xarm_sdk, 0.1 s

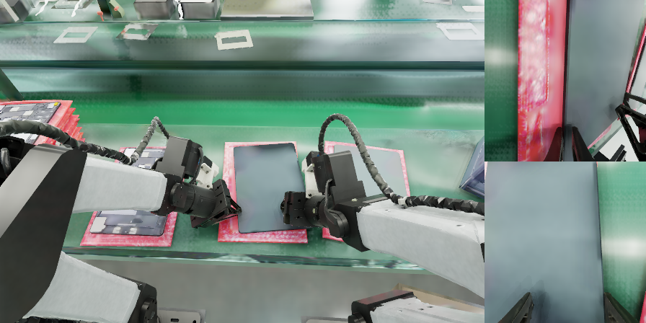R 253 -92 23, 53 29 -80, 13 -96 -26, 66. L 241 48 20, 28 -60 -75, 15 -75 65, 11. Camera -79 -8 573, 64 7 -76, 6 -100 -3
right.set_servo_cartesian([253.2, -91.6, 22.8, -162.1, -32.9, -2.2])
right.set_gripper_position(602)
left.set_servo_cartesian([241.4, 47.8, 19.6, 139.3, -6.8, 16.9])
left.set_gripper_position(103)

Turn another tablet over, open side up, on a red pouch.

right.set_servo_cartesian([254.8, -72.4, 55.8, -153.6, -33.8, -3.2])
right.set_gripper_position(597)
left.set_servo_cartesian([241.1, 41.3, 21.7, 138.3, -7.1, 14.0])
left.set_gripper_position(100)
